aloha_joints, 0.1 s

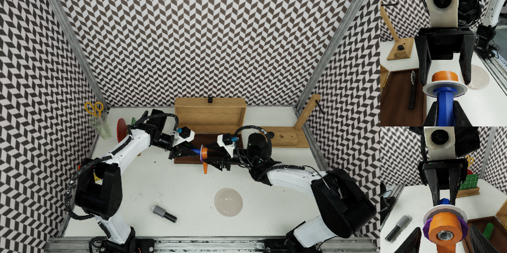R joints 28 89 40 41 -52 -7, 291 1 213, 17 98 -10, 99 -17 0, 60. L joints -17 98 76 -45 67 69, 300 51 213, -14 -92 -37, -99 16 -3, 21. Camera -119 57 879, 63 1 -77, 0 -100 -2
[-0.301, 1.714, 1.320, -0.781, 1.161, 1.197, 0.22, 0.485, 1.554, 0.704, 0.708, -0.905, -0.127, 0.63]

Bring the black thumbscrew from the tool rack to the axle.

[-0.301, 1.714, 1.320, -0.781, 1.161, 1.197, 0.00, 0.402, 1.474, 0.655, 0.586, -1.006, -0.201, 0.63]
